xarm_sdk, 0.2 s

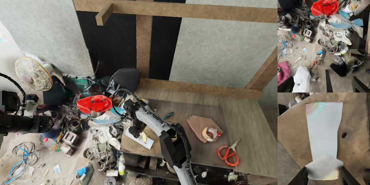R 356 -62 61, -3 -2 -100, 83 -55 -1, 55. L 277 354 310, 48 0 -88, -1 -100 0, 93. Camera -41 -60 874, 66 -1 -75, -1 -100 0
right.set_servo_cartesian([355.5, -62.4, 61.3, -179.4, 1.9, 56.3])
right.set_gripper_position(504)
left.set_servo_cartesian([276.5, 354.3, 310.3, -179.9, -28.6, -0.4])
left.set_gripper_position(850)

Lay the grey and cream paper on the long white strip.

right.set_servo_cartesian([360.5, -53.2, 42.0, -180.0, 0.7, 58.4])
right.set_gripper_position(480)
left.set_servo_cartesian([276.5, 354.3, 310.4, -179.9, -28.6, -0.4])
